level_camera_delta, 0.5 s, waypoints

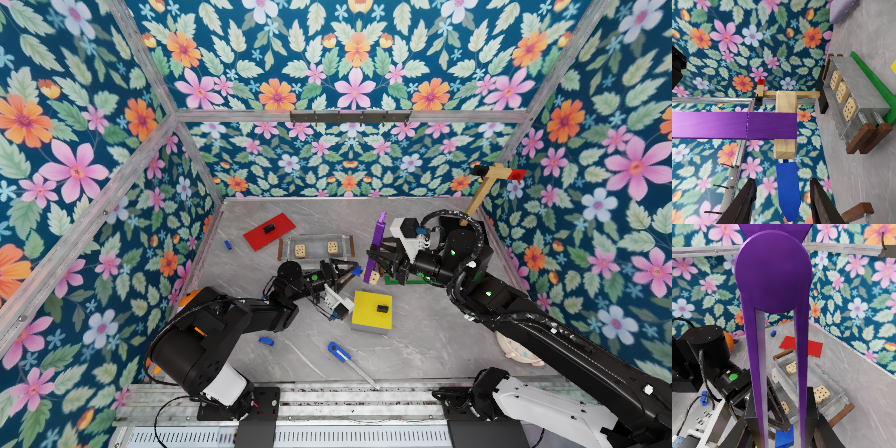R 91 474 317, -86 16 49, 49 -1 87, 33. L 49 612 335, 94 1 35, -1 100 0, 40. Camera 804, 0 77 63, 100 0 0

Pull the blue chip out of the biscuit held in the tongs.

R500500500500500500494 L500502499499500501499
